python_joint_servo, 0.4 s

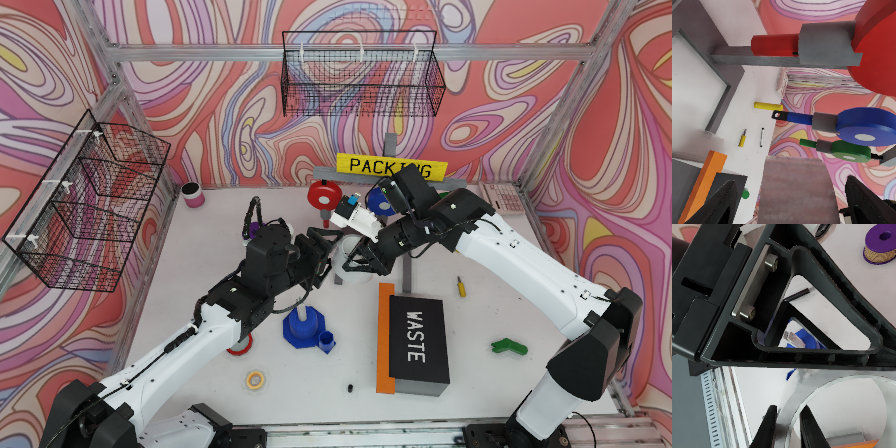R joints 39 98 99 -58 -33 -12, 268 32 275, 1 71 -70, 88 -35 -34, 16. L joints -32 69 47 1 15 -86, 317 61 256, 64 -68 -35, 25 -24 94, 71. Camera -114 67 872, 63 -1 -78, -2 -100 0
right.servo_j([0.685, 1.712, 1.732, -1.009, -0.570, -0.202])
right.gripper.move(0.016)
left.servo_j([-0.555, 1.207, 0.827, 0.011, 0.255, -1.495])
left.gripper.move(0.071)

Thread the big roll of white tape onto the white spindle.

right.servo_j([0.687, 1.723, 1.746, -1.022, -0.596, -0.233])
right.gripper.move(0.000)
left.servo_j([-0.554, 1.197, 0.820, -0.009, 0.300, -1.455])
left.gripper.move(0.073)
